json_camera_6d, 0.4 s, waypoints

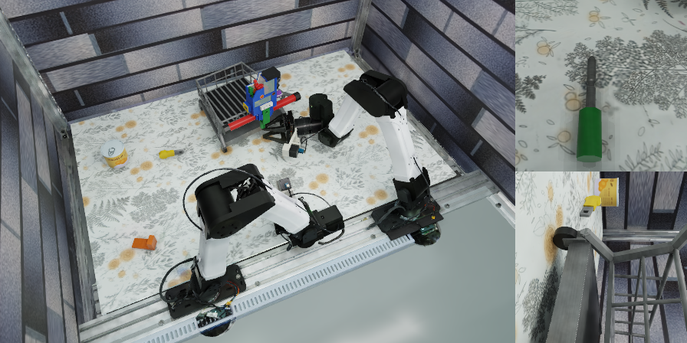R 27 -127 1195, -99 15 3, -11 -60 -79, 38. L 72 100 1067, -23 -31 92, 95 -26 15, 33. Camera 955, 0 -59 -81
{"right": {"position": [0.027, -0.127, 1.195], "rotation": [0.097, 0.784, -0.613, -0.113, -0.603, -0.789], "gripper": 0.038}, "left": {"position": [0.072, 0.100, 1.067], "rotation": [-0.196, -0.913, -0.357, 0.952, -0.264, 0.154], "gripper": 0.033}}

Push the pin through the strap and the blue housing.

{"right": {"position": [0.027, -0.127, 1.195], "rotation": [0.097, 0.785, -0.612, -0.112, -0.603, -0.790], "gripper": 0.039}, "left": {"position": [0.064, 0.093, 1.094], "rotation": [-0.163, -0.903, -0.396, 0.955, -0.245, 0.166], "gripper": 0.033}}
